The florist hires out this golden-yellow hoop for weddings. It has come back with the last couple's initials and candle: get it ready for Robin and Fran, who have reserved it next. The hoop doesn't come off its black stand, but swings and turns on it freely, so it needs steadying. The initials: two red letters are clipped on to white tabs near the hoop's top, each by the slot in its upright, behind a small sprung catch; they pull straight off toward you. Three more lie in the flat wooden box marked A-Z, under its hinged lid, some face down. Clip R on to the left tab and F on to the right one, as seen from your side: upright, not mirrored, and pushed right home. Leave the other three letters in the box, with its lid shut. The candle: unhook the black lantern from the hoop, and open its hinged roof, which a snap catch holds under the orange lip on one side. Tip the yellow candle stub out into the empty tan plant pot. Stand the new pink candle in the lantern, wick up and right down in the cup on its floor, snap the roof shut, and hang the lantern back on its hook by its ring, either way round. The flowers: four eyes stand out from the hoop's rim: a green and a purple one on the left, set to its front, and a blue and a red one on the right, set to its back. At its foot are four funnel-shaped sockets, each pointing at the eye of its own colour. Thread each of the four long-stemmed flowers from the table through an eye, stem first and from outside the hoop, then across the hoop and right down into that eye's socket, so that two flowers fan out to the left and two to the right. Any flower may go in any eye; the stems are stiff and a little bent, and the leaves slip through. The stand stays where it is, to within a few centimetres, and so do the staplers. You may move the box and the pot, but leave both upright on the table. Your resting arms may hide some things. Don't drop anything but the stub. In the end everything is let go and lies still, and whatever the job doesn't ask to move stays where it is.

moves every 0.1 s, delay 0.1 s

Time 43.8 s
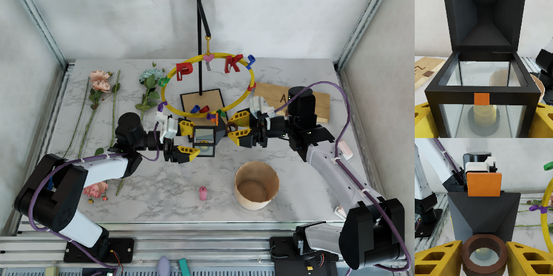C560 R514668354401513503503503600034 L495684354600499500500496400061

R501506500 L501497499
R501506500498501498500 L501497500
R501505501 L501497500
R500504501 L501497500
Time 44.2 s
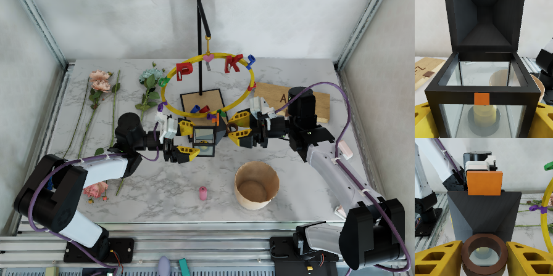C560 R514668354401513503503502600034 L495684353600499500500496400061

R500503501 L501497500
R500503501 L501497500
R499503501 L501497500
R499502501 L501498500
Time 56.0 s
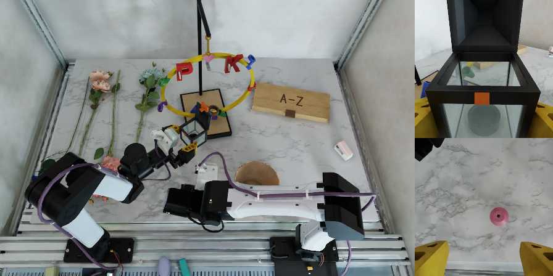C560 R494708325487583554599517497058 L488699367577502564564501423061

R505501498
R504501498
R503501498
R503502498
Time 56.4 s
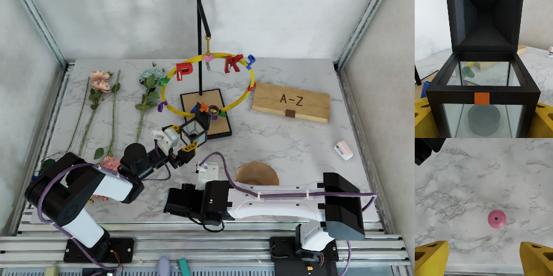C560 R495707325488583555599516497058 L488699367577502564564501423061

R502502498
R502502499
R502503499
R501503499
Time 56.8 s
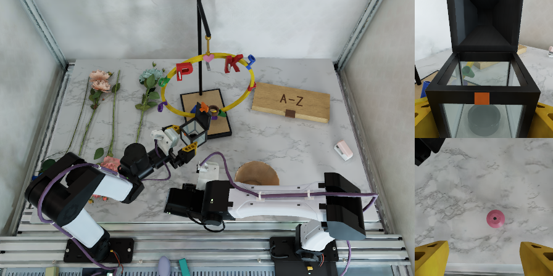C560 R496707325488583555599516497058 L488699367577502564564501423061

R500502499
hold
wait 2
R500511506499502497494
R501521512498504494494
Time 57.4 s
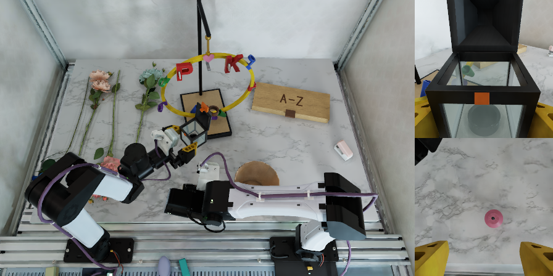C560 R496707325489583555599515497057 L488700367577503564564501423061

R501528516497505491494
R501534518497506489500
R498529514497504491500
R496522511498503494500
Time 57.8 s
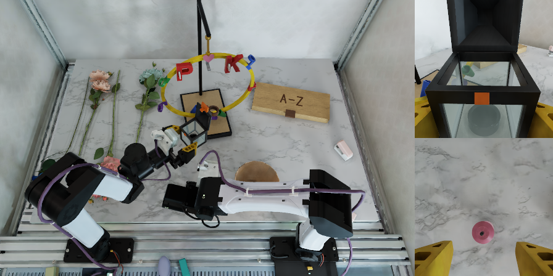C560 R498715329500584554599506491051 L488700367577503564564501423061

R494516510498503496500
R493515511498503497500
R491511509
R490506506
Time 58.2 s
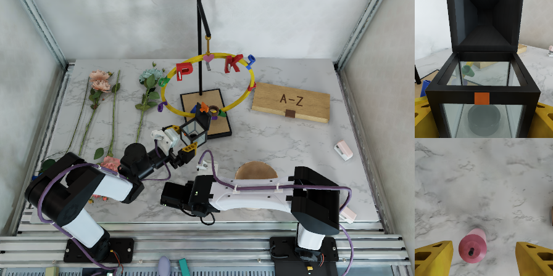C560 R500720332507585552599499488051 L488700367577503564564501423061

R488502504
R488501504
R488501504
R491502503
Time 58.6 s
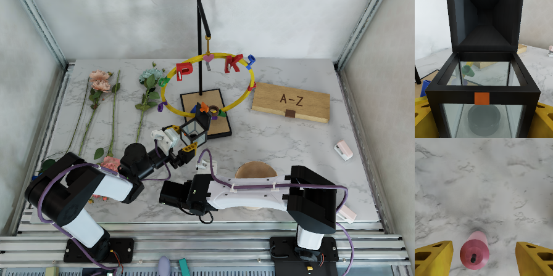C560 R499720332508585552599499487051 L488700367577503564564501423061

R495503501499500500460
R497502500499499500460
R498501500500499500470
R499501500500499500478
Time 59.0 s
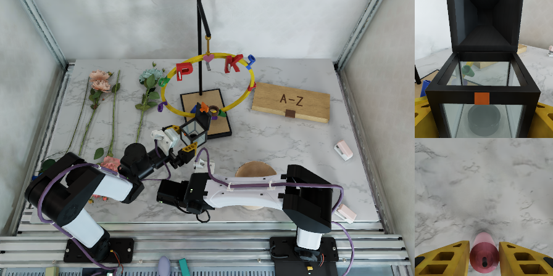C560 R497721333507585552599499487023 L488700367577503564564501423061

R499500500500499500478
R499500500500499500478
hold
hold
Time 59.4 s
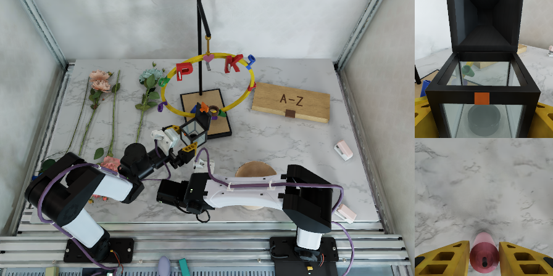C560 R497721333507585552599499487023 L488700367577503564564501423061

hold
hold
R505489498500498500490
R509477497500495501490
R512458501500490499490
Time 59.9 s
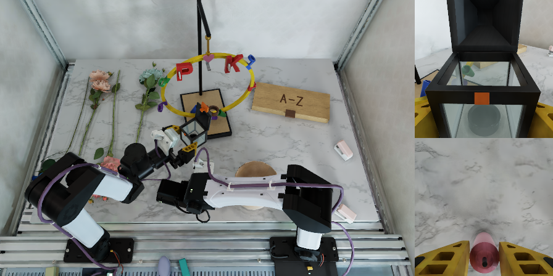C560 R497721333506585552599499489023 L488700367577503564564501423061

R514440506499486498490
R514428513499481495490
R513424516498477493490
R515427518497473491490
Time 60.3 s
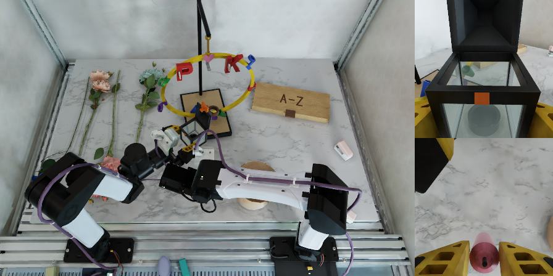C560 R497705337498586551600501501023 L488700367577503564564501423061

R516430518495470490490
R513433522496470493490
R508436525497471495490
R499445529500476498490
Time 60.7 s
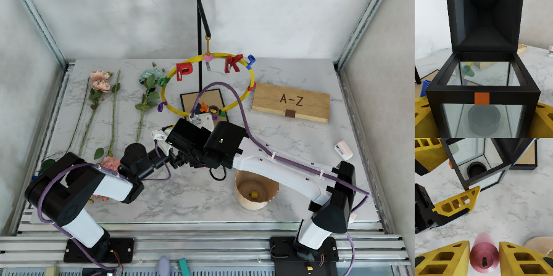C560 R498681347488586549597500524023 L488700367577503564564501423061

R489456532501482500490
R491480518500487499490
R496495504498491497490
R502502493497494497490
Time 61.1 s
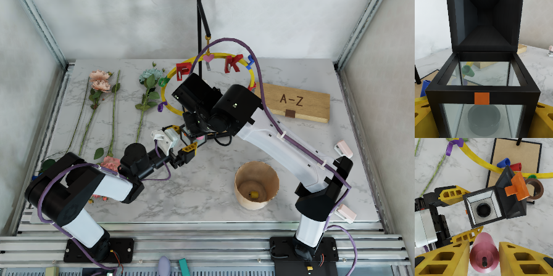C560 R495666359479584550593502537023 L488700367577503564564501423061

R501500494498496499490
R500498496
R500498497
R500498498
